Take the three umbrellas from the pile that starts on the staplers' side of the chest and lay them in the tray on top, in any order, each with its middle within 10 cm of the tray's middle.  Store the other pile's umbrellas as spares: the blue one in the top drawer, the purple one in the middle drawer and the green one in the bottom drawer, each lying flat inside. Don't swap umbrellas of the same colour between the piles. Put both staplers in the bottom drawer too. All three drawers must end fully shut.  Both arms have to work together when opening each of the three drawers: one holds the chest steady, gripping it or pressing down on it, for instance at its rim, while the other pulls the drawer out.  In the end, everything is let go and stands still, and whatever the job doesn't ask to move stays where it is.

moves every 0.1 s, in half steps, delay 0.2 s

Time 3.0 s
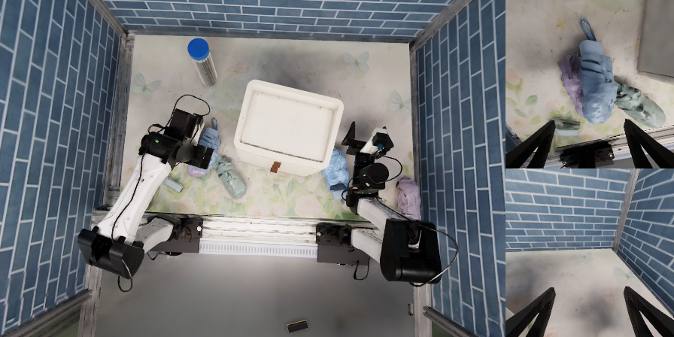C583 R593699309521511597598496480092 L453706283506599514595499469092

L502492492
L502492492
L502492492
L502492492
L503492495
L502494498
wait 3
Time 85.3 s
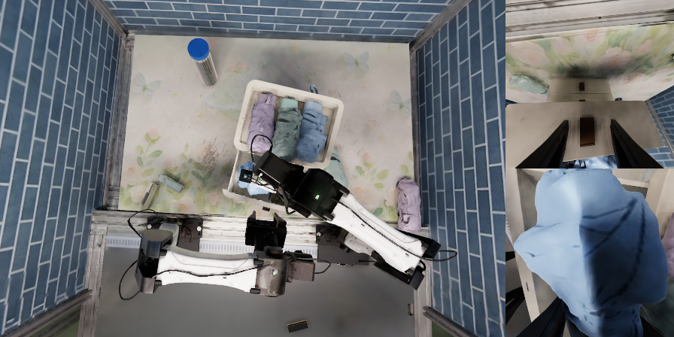C583 R517680261488598516520487597053 L506686240500585553401493511056

R500536500497502505490
R502526502497504504490
R504522501
R509522498
R511522496
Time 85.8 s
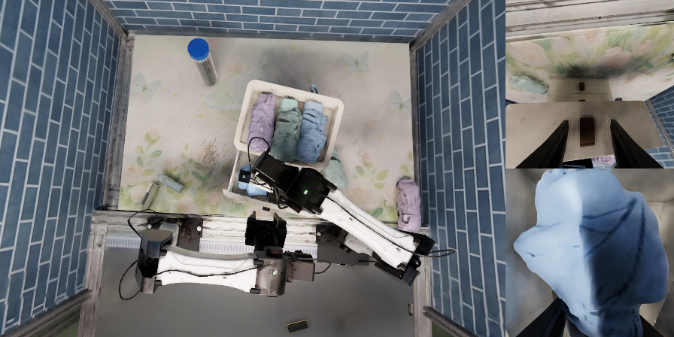C583 R516688261488598513520489597053 L506686240500585553401493511056

R511518496498504502490
R511514496498504502490
R513516495496504499490
R515512495
R515508495
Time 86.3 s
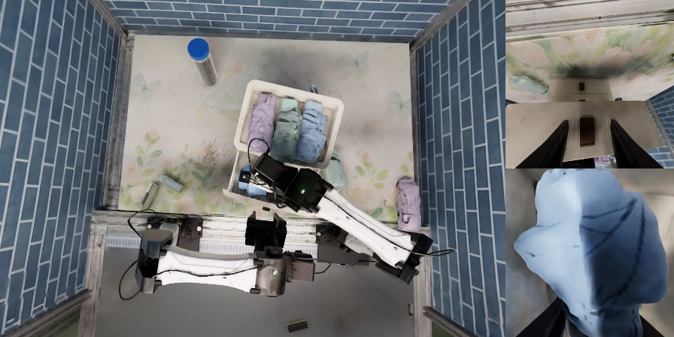C583 R516692261489599513520490597053 L506686240500585553401493511056

R513504496
R511504494
R511504494
R511504494
R511504494
R511504494
R511504494
R509502496
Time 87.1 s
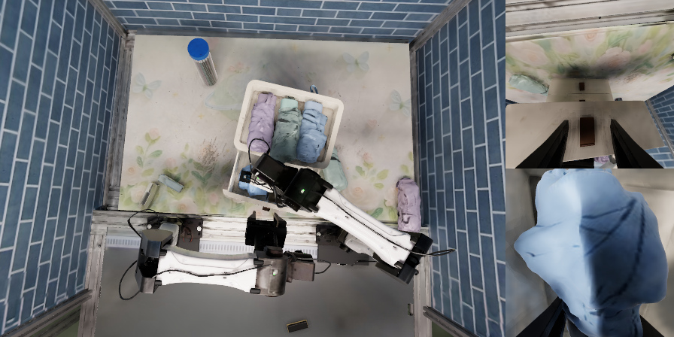C583 R517693261489599512521490597053 L506686240500585553401493511056

R507502497
R504502499
R504502499
R504502499
R504502499
R504502499
R504502499
R504502499
R503502496
R503502496
R503502496
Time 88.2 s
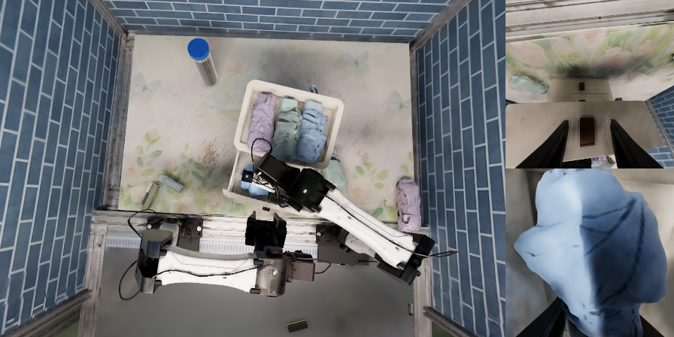C583 R518693261489599512522491597053 L506686240500585553401493511056

R503502496500498498514
R503502496500498498511
R502502498500498498510
R502502498
R502504498
R500506498
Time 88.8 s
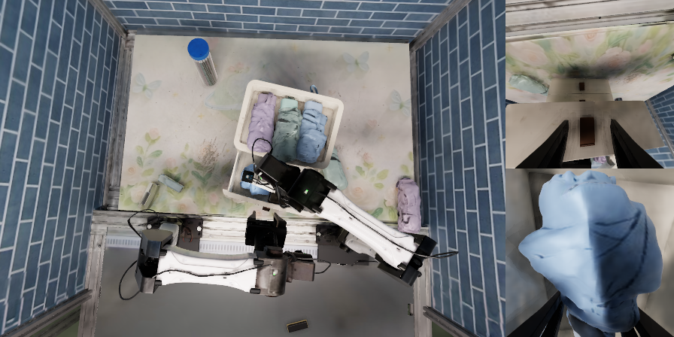C583 R518692261488599512522491597064 L506686240500585553401493511056

R507498493497498495500
R513492488495498493500
R515464487495500493500
R515438489
R505414495502508500500
R500414498505514503500
R502436498504516501500
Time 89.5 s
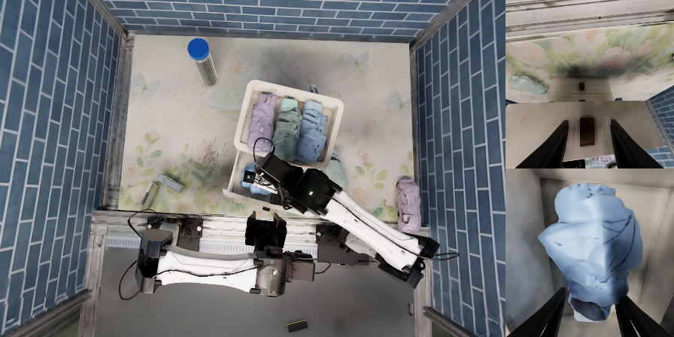C583 R519683260487598513523490597064 L506686240500585553401493511056

R494442501508524502500
R481442504509530504500
R478456506509528504500
R478462510509532506500
R482468511509538508500
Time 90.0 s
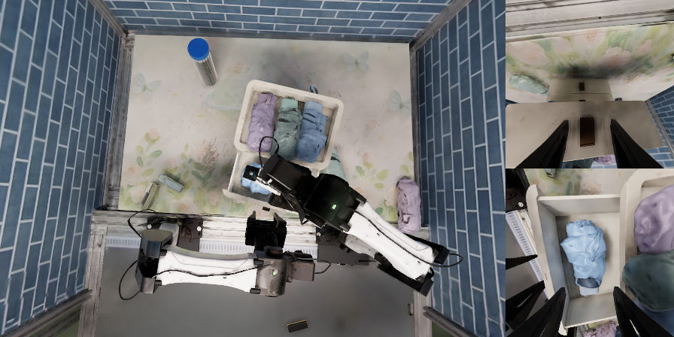C583 R516668260480596520535488593064 L506686240500585553401493511056

R482462519510542512500
R484460527511546515500
R496464542511548515495
R504470552510548512495
R518478565508550510494
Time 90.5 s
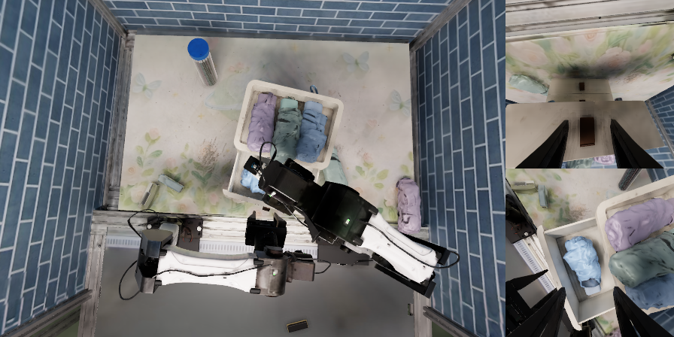C583 R514658262475591532559488580062 L506686240500585553401493511056

R529480577506552509500
R545486582505552507495
R551490580505552507500
R537498558504538503500
R542500555502536502500
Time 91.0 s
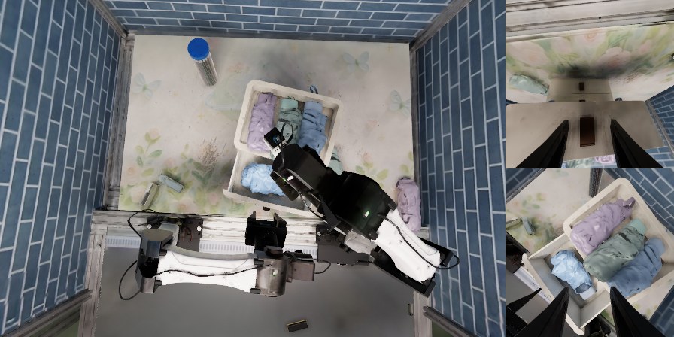C583 R521652274478588542581493558053 L506686240500585553401493511056

R550498557501538504500
R543498549502534502500
R547498548501536504495
R553500549501540506495
R544500544501532504500
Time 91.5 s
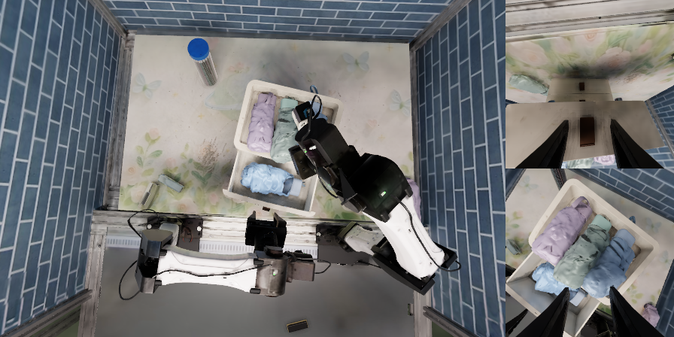C583 R531652282485588545593496538051 L506686240500585553401493511056

R549504549501538504500
R549506551499540506500
R556514564497546505495
R560520575496552507495
R533520558497536504500
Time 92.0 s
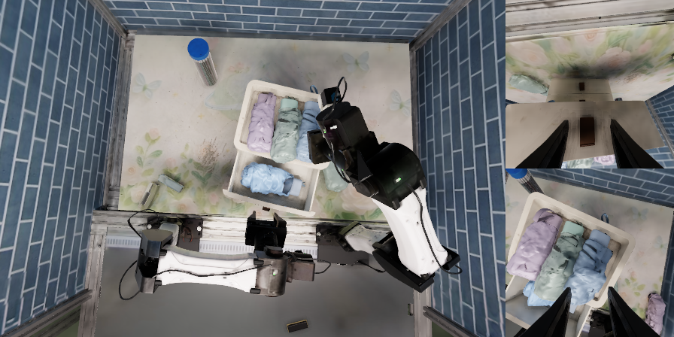C583 R543652291494588547599501512046 L506686240500585553401493511056

R525524556497532504500
R524522556499528504500
R528522563501530504500
R520516553502522502500
R511520545500516500500
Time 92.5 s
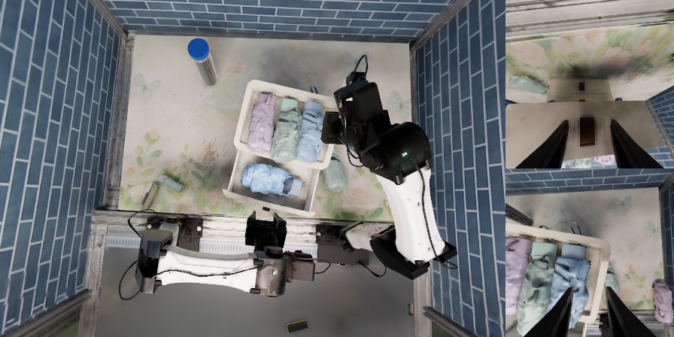C583 R552656299501590544599504489044 L506686240500585553401493511056

R509520538500512500500
R511522537500512498500
R511524535500512498500
R508528532496510497500
R506530530496508497500
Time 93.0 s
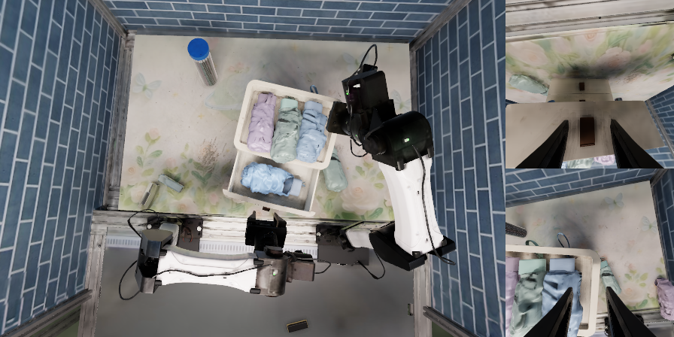C583 R555658303503590544598506480044 L506686240500585553401493511056

R507532526495508495500
R506534522495506495500
R504532519495504495500
R502528519495504495500
R500518518
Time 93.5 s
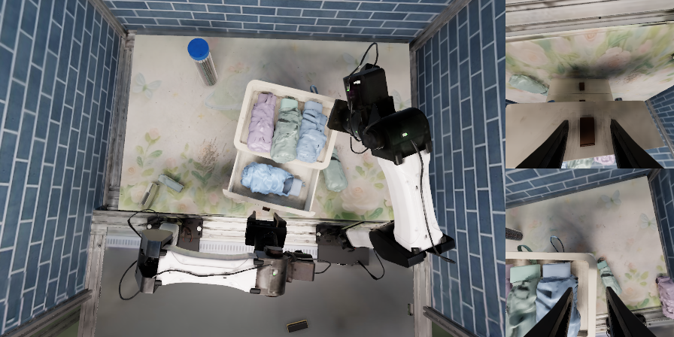C583 R557661304505591541597505477044 L506686240500585553401493511056

R498516518
R498516518
R498516518
R498516518
R498516518
R500514518
R502508513
